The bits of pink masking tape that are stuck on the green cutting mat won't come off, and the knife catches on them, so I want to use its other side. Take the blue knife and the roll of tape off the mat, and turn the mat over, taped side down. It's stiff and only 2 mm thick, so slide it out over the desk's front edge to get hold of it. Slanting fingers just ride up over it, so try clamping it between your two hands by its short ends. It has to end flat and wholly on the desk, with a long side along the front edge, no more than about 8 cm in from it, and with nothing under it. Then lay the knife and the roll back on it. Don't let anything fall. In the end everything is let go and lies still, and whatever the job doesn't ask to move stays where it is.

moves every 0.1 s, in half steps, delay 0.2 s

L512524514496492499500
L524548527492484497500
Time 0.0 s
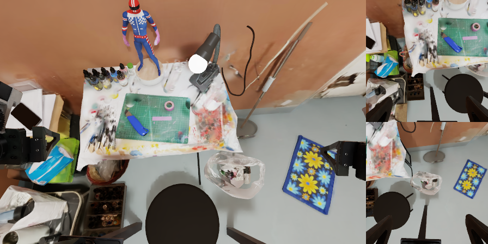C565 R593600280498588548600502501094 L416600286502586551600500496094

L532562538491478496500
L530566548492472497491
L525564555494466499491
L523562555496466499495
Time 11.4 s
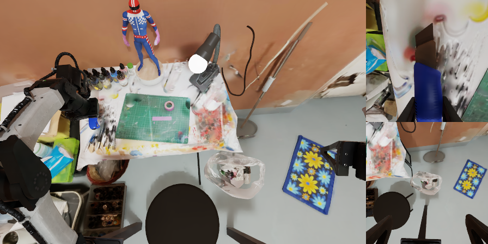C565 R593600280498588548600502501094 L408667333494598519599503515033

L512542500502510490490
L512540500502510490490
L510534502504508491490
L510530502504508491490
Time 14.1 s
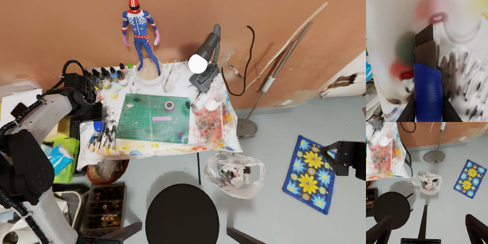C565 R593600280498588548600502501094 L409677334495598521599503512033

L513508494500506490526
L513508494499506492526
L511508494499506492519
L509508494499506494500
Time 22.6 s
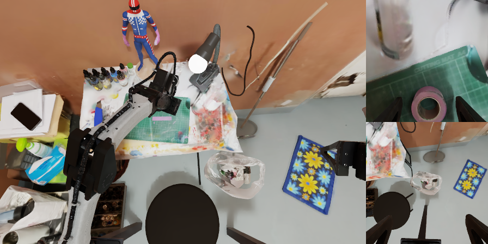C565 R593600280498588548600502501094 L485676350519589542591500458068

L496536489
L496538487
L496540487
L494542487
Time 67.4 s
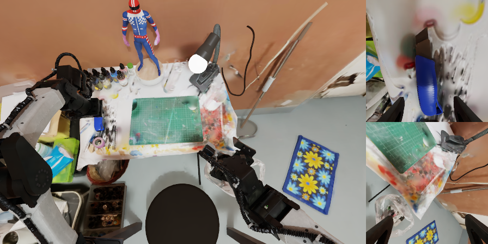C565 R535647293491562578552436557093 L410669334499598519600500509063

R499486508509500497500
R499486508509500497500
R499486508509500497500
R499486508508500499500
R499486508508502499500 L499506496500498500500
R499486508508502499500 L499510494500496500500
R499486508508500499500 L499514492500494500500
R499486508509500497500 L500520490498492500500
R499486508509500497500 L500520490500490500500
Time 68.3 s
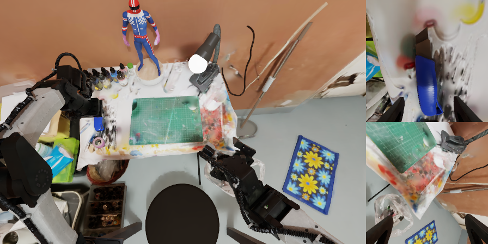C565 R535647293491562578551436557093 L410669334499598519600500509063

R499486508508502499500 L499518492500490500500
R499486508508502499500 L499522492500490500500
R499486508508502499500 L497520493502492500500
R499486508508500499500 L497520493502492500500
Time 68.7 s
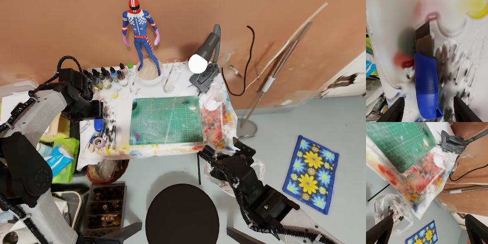C565 R535647293491562578551436557093 L410672332499598518599499513063

R499486508508500499500 L497522495
R499486506508500499500 L498518500
R499488506508502499500 L498518500
R499488506506502499500 L499524496
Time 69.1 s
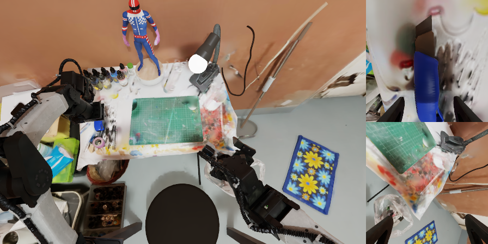C565 R535647293491562578551435557093 L410674332499598518599499514063

R499488506506500499500 L497528493
R497488506506500499500 L497530493
R497488504506500499500 L497532493
R497488504506500499500 L499536494
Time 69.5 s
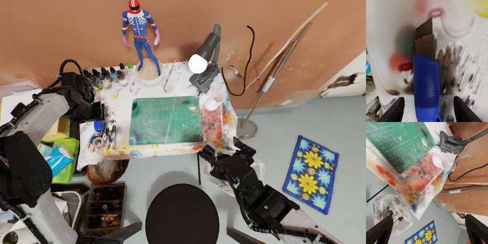C565 R535647293492561579551435556093 L410675333498598520599499515063

R497488506506500499500 L499536492
R497488504506500499500 L499538492
R497488504506500499500 L497538491
R497488504506500499500 L500500500500500500500
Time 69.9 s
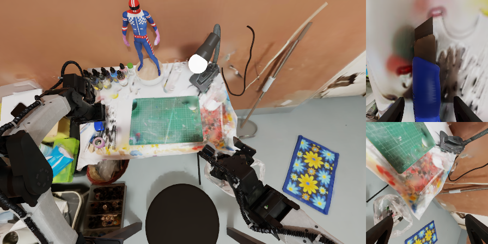C565 R535647293492561579551435556094 L410678333498598520599499515063

R497488504506500499500
R497488504506500499500 L500500500
R497490504 L500500498
R497492504
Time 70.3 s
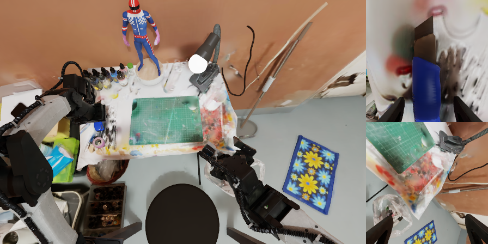C565 R535646294492561579551434556094 L410678333498598520599499515063

R498496502 L500496498500500500483
L500492500500500500483
L500492500500500500463
L500492500500500500471
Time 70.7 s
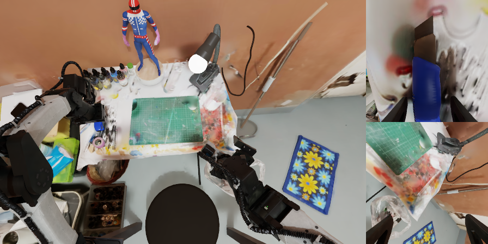C565 R535645294492559580551433554094 L410678333498598520599499515047

L500492500500500500485
L500492498500500500486
L500492500500500500486
L500492500500500500486
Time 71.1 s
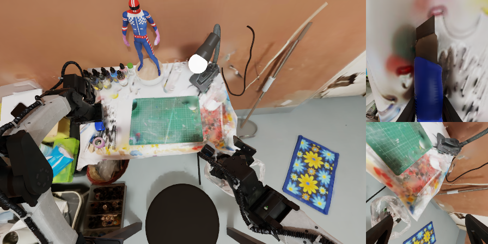C565 R535645294492559580551433554094 L410677333498598520599499515033

L506450501
L510408500
L535398496
L565402489500502500490
L591428478
L602444478500504500490
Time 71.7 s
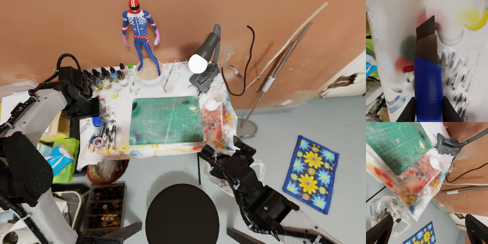C565 R535645294492559580551433554094 L412669335499598520599498515033

L595454480
L558460484
L555464486506496503490
L560466484506496503490
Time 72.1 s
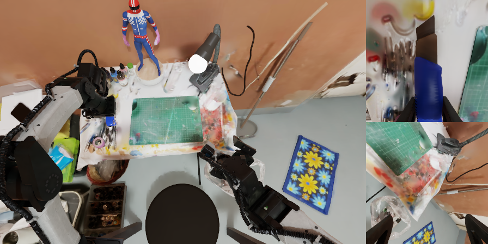C565 R535645294492559580551433554094 L429666333501598519600498509033

L576466483
L564468483
L564468483504498501490
L562468485504498503490
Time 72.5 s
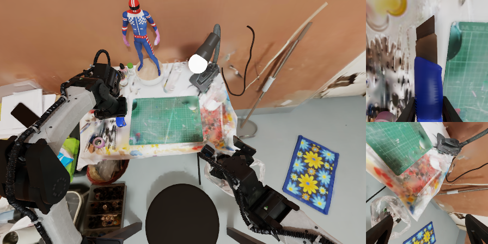C565 R535645294492559580551433554094 L438666332500598519600498509033

L573468487
L561466491506498503490
L567472492
L563482489502498502490
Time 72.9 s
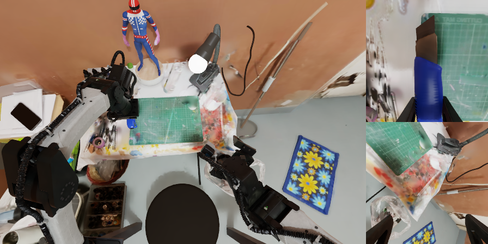C565 R535645294492559580551433554094 L452663331501598520600498506033

L573486491
L558494492
L561510487
L560518482495498505490
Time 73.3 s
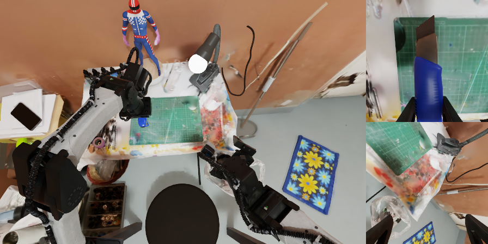C565 R535645294492559580551433554094 L464659331503597523600496504033

L570516486495498505490
L568530486497500506490
L555546487497498506490
L524544490497496506490
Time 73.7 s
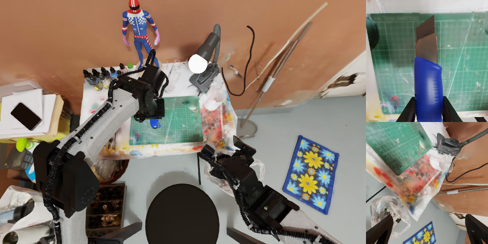C565 R535645294492559580551433554094 L473661329503597522600496503033

L505550497497494506490
L498550502501494504490
L497548504501496504490
L496554501
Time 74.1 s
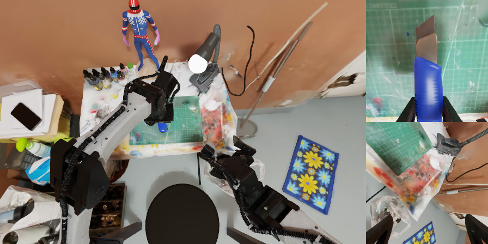C565 R535645294492559580551433554094 L479666327502598520600497503033

L497550504
L498546502
L498540502
L496538501
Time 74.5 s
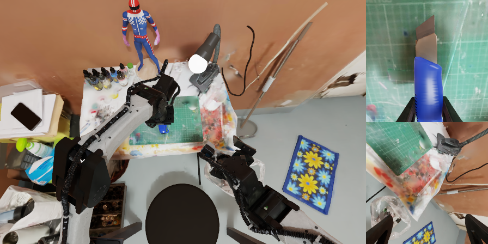C565 R535645294492559580551433554094 L479671327502598519600498503033

L496538499
L496542497
L496544499
L496540499
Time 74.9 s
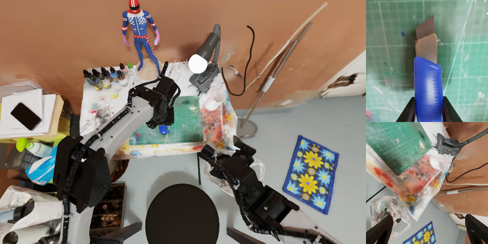C565 R535645294492559580551433554094 L479672328502598520600497503033

L496534499
L494528497
L494524497
L494524497
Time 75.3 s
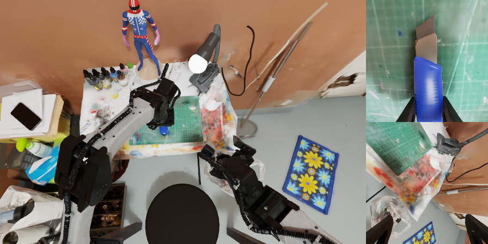C565 R535645294492559580551433554094 L479675328502598520600497503033

L494522497
L494522497
L494522497
L494522497
L494522497
L494522497
L496520497
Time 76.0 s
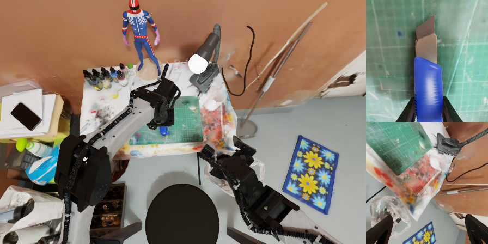C565 R535645294492559580551433554094 L479675328502598520600497503033

L498516498
L500508498
L500506498
L500506498
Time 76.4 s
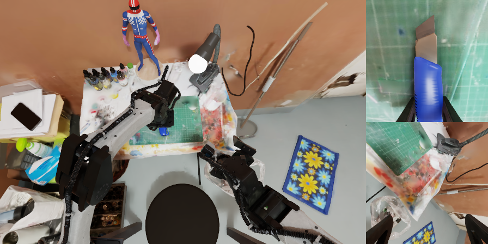C565 R535645294492559580551433554094 L478677328500598520600499504033

L500506498
L500506498
L500506498
L500506498
L500506498
L500506498500500500526
L500506498500500500526
L500506498500500500519
L491506494
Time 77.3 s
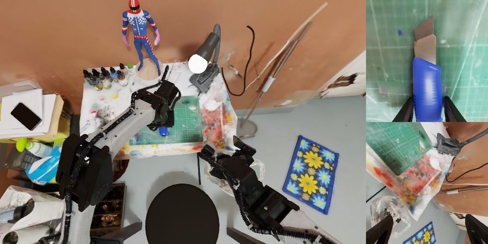C565 R535645294492559580551433554094 L479677328501598521600499504048

L491506494
L491506494
L491464494
L489420492
L472398489
L456382486498498502500
L430402473
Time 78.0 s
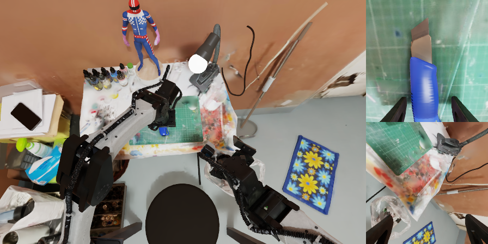C565 R535645294492559580551433554094 L479675328500598521600499504057

L410412472498496500500
L404428471
L406446469500502498506
L412458468500504498505
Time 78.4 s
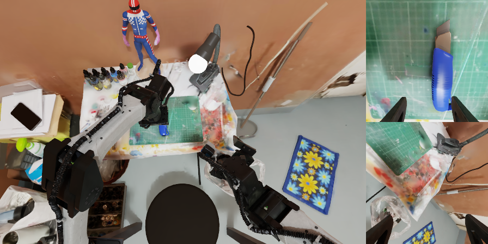C565 R535645294492559580551433554094 L471667326498598519600500508057

L420460471501506496500
L424454482505506493500
L423452486508506491500
L426454485508508489500
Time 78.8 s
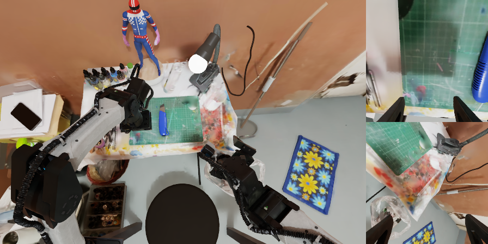C565 R535645294492559580551433554094 L455668319494599513599504511062

L426456483508508489505
L428458481508508489505
L432460482508508489500
L432462482508510489500
